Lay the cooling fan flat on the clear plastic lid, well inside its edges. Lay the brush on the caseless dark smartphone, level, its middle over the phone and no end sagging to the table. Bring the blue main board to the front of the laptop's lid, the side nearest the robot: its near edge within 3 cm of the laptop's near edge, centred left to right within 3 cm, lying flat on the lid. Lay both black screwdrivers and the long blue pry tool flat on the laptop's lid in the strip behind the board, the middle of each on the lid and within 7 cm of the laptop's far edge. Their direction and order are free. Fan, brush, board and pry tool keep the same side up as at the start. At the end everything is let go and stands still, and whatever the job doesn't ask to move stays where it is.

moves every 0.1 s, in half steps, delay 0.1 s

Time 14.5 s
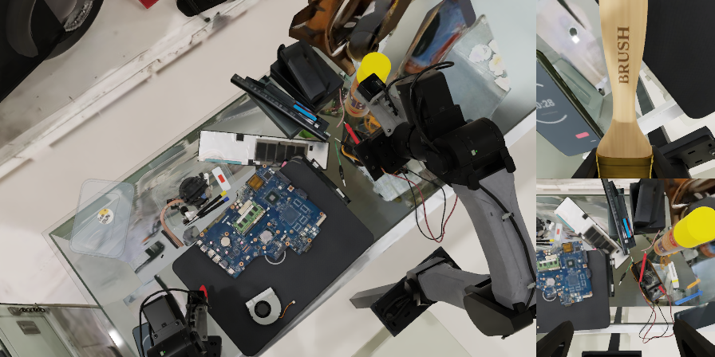C575 R548714326472589537578499562092 L467768231503600494600497503043

L439502478513474509490
L435502477512472511490
L426500478512472513490
L432500483512476513490
L432516486512478513490
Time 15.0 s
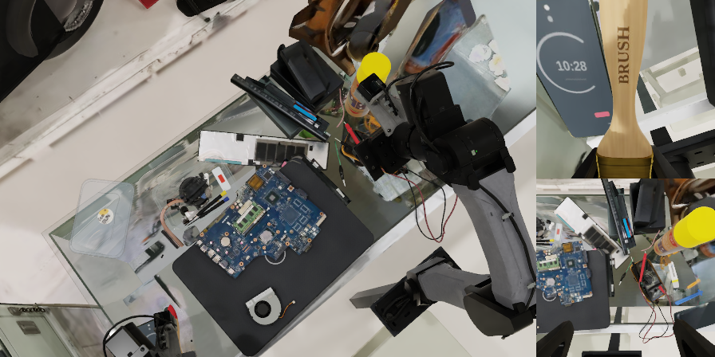C575 R548714326472589537578499562092 L458769221505600494596497527043

L434528493511482515490
L434536493509482514490
L445528502509490514490
L455526511510498516490
L461528517510502516490
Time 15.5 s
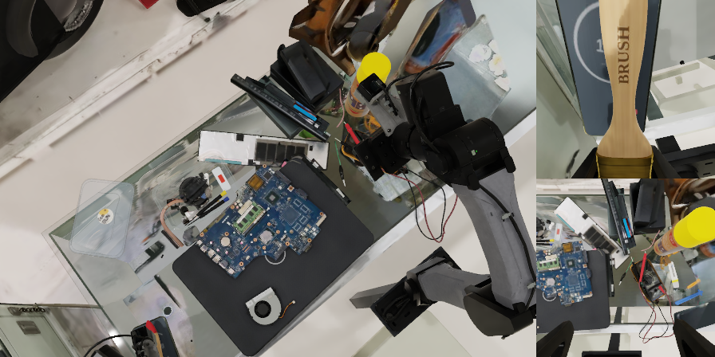C575 R548714326472589537578499562092 L452773217506600495592496540043

L467532516508502515490
L466530515508502515490
L464524516510502516490
L464520516510502516490
L466520518508502515490
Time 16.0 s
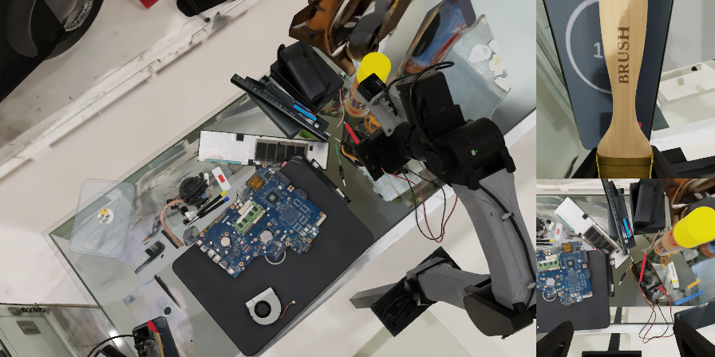C575 R548714326472589537578499562092 L452778217506600495592496540043

L467522516509502514490
L468522515509502514490
L468516515509502514490
L470512513509502514490
L471510512508500512490
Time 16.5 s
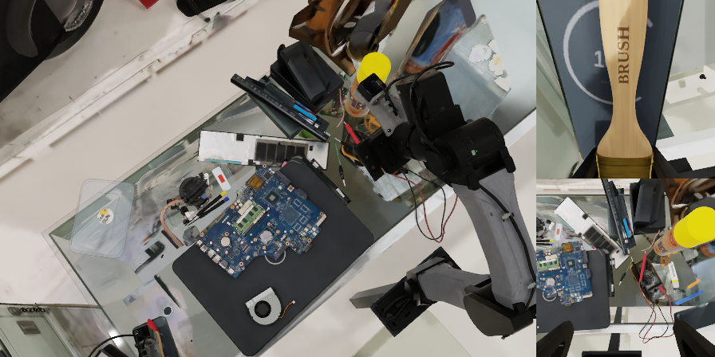C575 R548714326472589537578499562092 L451780217505600496592497539043

L472508510506500511490
L474508509506500511490
L475508510506500511490
L474508509506500511490
L475508510506500511490
L475508510506500511490
L474508509506500511490
L474508509506500511490
L475508510506500511490
L475508510506500511490
L474508509506500511490
L474508509506500511490
L475508510506500511490
L475508510506500511490
L474508509506500511490
L474508509506500511490
L475508510506500511490
L475508510506500511490
L475508510506500511490
L474508509506500511490
L475508510506500511490
L476506509505500510490
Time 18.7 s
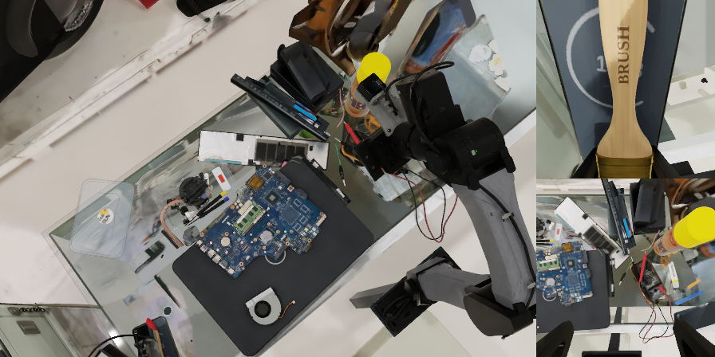C575 R548714326472589537578499562092 L450781218504600497592498539043

L478506507505500510490
L478504507505500510490
L479504506505500510490
L474496517503500508490
L471488527503500508490
L468492530503500508490
L469496529505500510490
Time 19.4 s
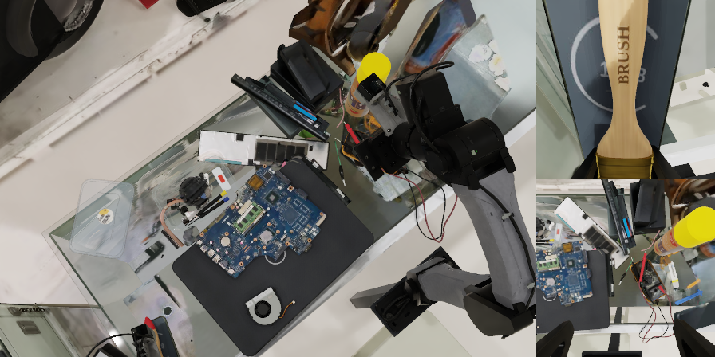C575 R548714326472589537578499562092 L449781218504600497592497539043

L471502527505498510490
L470504525504498511490
L472502523504498511490
L473500519504498511490
L473498516504498511490
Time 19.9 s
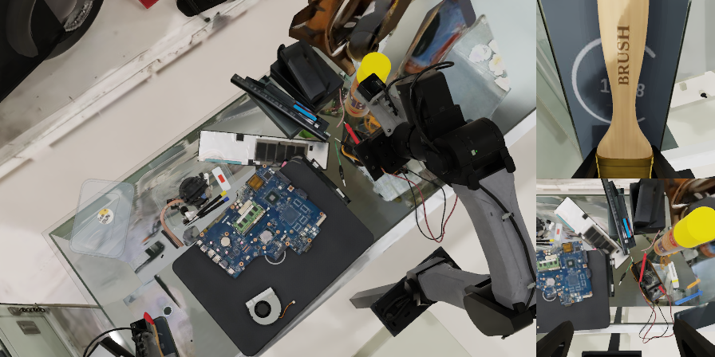C575 R548714326472589537578499562092 L449782220504600498593497538043

L473498516504498511490
L474498517504498511490
L473498516504498511490
L473500516504498511490
L473498516504498511490
L473498516504498511490
L473498516504498511490
L473498516504498511490
L473498516504498511490
L476500516505498510490
L478498513503498508490
L479498511503498508490
L479498511503498508490
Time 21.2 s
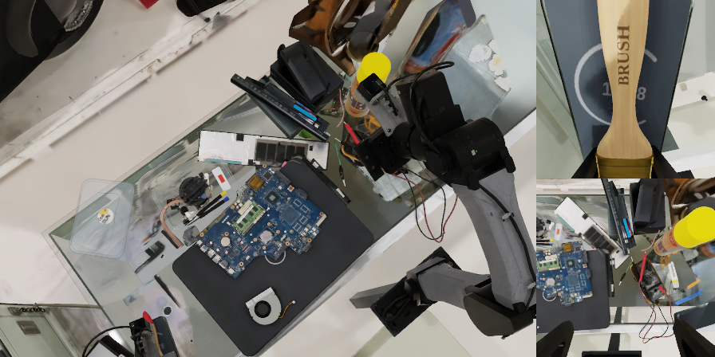C575 R548714326472589537578499562092 L448782221504600497592497538043

L479498511503498508490
L479498511503498508490
L479498511503498508515
L479498511503500508515
L479498511505500510511
L485494508503500508500
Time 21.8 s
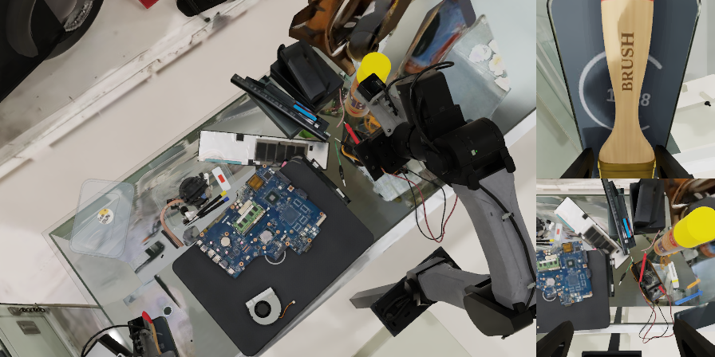C575 R548714326472589537578499562092 L447782221503600498592498539056

L486494507503500508500
L490494505502500507500
L490466505502500507500
L492440503
L517414517505496507529
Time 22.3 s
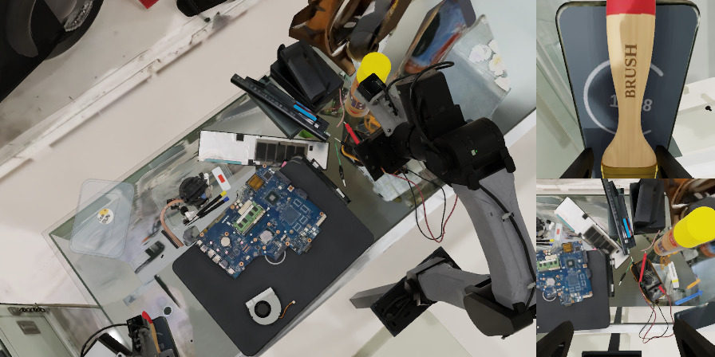C575 R548714326472589537578499562092 L446782223502600499592499538056

L548400527508494507529
L578416529510492504514
L587436526510488501500
L588454524511484499500
L566468516507484498500
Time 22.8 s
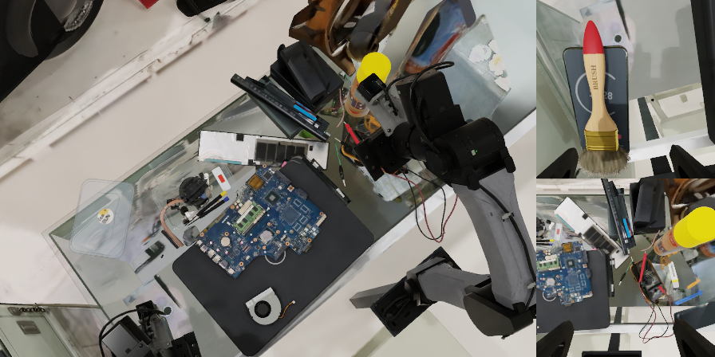C575 R548714326472589537578499562092 L456767232494600507593503537085

L568474517510482498500
L574480519510482498500
L584476529513484501500
L563484513508482499500
L559490509507478501500
